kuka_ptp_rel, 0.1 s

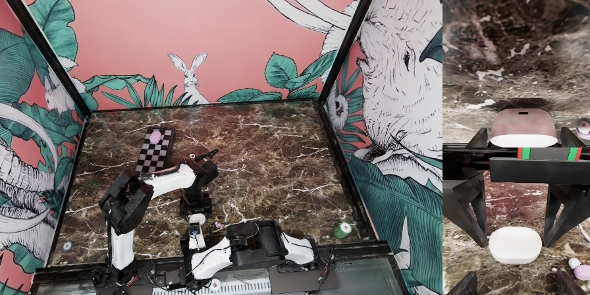R joints 94 127 72 -42 65 96, 121 59 28, 91 3 -42, 4 -100 2, 73. L joints -46 111 72 -62 13 -49, 172 61 30, -31 -1 -95, 5 -100 0, 69. Camera -166 -9 986, 56 -4 -83, -7 -100 -1

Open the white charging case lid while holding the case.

R: PTP_REL {A1 -0.53, A2 0.16, A3 -0.16, A4 1.15, A5 -0.06, A6 -0.88}
R: GRIP(73.7)
L: GRIP(73.5)
